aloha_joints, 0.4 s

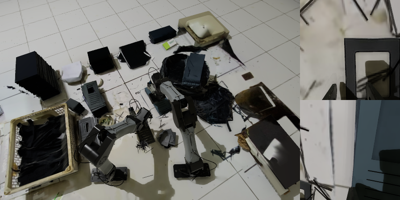R joints 19 132 107 -56 -13 -7, 442 -42 41, 7 26 -96, 45 -87 -20, 0. L joints -38 96 49 -30 -18 -54, 279 82 26, 36 12 -93, 32 -95 0, 43. Camera -92 -11 987, 50 0 -87, -4 -100 -2
[-0.659, 1.677, 0.859, -0.526, -0.322, -0.947, 0.47, 0.323, 2.304, 1.861, -0.979, -0.226, -0.122, 0.00]

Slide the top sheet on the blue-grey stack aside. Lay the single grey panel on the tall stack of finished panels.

[-0.662, 1.702, 0.835, -0.479, -0.322, -0.954, 0.46, 0.326, 2.318, 1.835, -0.944, -0.225, -0.121, 0.01]
